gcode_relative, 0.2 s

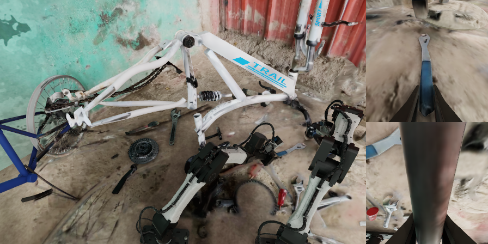R 386 -458 98, -2 -2 -100, 19 -98 2, 34. L 432 -260 13, 34 -77 -54, -91 -42 2, 25. Camera -249 -10 964, 68 19 -71, 14 -98 -13

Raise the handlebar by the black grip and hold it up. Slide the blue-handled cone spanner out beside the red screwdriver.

T1 G91 G1 X0.0 Y0.0 Z0.3 A0.0 B0.0 C-0.1 S23.3
T2 G91 G1 X-7.6 Y18.4 Z1.9 A-0.1 B-0.3 C0.4 S14.1
